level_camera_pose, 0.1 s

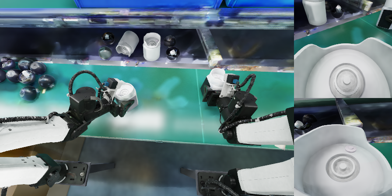R 287 539 298, 0 37 93, 100 6 -2, 81. L -109 523 251, 67 44 59, 71 -13 -70, 82. Camera 601, -3 91 42, 100 3 0
R572635324500537593600506498081 L473631313567544559571487430082

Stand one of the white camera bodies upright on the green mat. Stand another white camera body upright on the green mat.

R576627330505527596600501494040 L476627316567535566571496430040
